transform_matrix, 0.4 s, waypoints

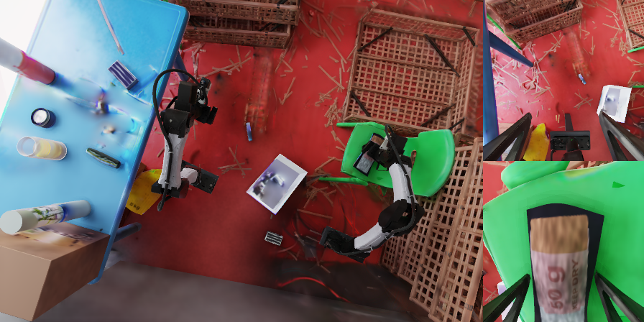R 472 -339 282, 25 4 -97, -15 -99 -8, 92. L 282 438 577, 47 -2 -88, -2 -100 1, 92. Camera 91 190 1558, 6 3 -100, 41 -91 0
right matrix: 0.956 -0.153 0.250 0.472 -0.168 -0.985 0.039 -0.339 0.240 -0.079 -0.967 0.282; gripper: 0.092
left matrix: 0.885 -0.017 0.466 0.282 -0.008 -1.000 -0.021 0.438 0.466 0.015 -0.884 0.577; gripper: 0.092

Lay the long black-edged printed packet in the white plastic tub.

right matrix: 0.956 -0.147 0.256 0.472 -0.162 -0.986 0.036 -0.340 0.247 -0.076 -0.966 0.282; gripper: 0.052
left matrix: 0.884 -0.017 0.466 0.277 -0.008 -1.000 -0.021 0.443 0.467 0.014 -0.884 0.578; gripper: 0.064
